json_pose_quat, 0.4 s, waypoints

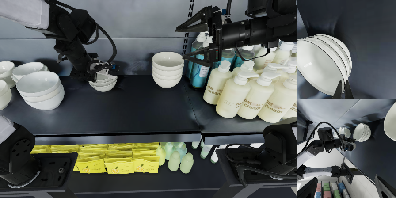R 225 -97 243, 32 90 -29, 26 -38 -89, 91. L 310 202 79, 40 -5 -91, -90 16 -40, 4. Camera -168 11 393, 75 -3 -66, -3 -100 0
{"right": {"position": [0.225, -0.097, 0.243], "rotation": [0.556, -0.804, -0.015, -0.211], "gripper": 0.091}, "left": {"position": [0.310, 0.202, 0.079], "rotation": [0.139, -0.630, 0.749, -0.153], "gripper": 0.004}}

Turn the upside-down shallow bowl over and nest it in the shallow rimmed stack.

{"right": {"rotation": [0.556, -0.804, -0.016, -0.212]}, "left": {"position": [0.307, 0.203, 0.077], "rotation": [0.134, -0.632, 0.750, -0.145], "gripper": 0.061}}
